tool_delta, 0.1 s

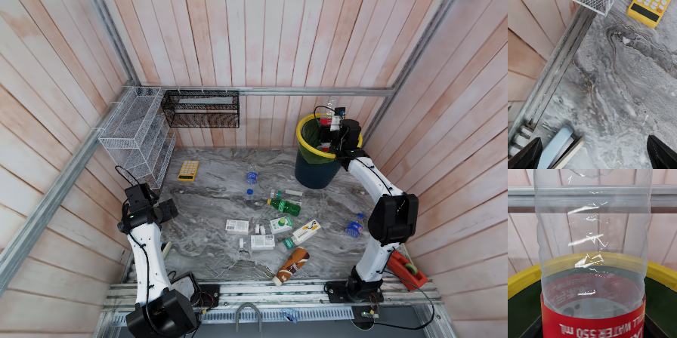R 327 584 707, -8 22 97, 100 1 8, 62. L -349 714 344, -24 85 48, 88 -2 47, 90. Camera 895, 1 78 62, 100 -1 0

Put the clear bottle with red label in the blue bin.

R540502481500515501460 L500500500500500500501
